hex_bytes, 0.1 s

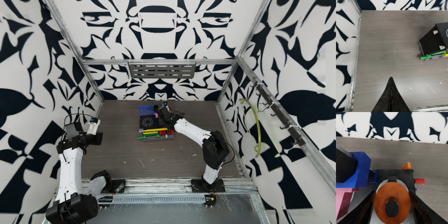R -7 707 526, -9 70 71, 99 1 12, 66. L -403 682 366, 6 78 62, 100 0 -9, 0. Camera 891, 1 77 63, 100 -1 0

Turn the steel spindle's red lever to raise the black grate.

8037FD78B80080080044D800800800800800800FFF
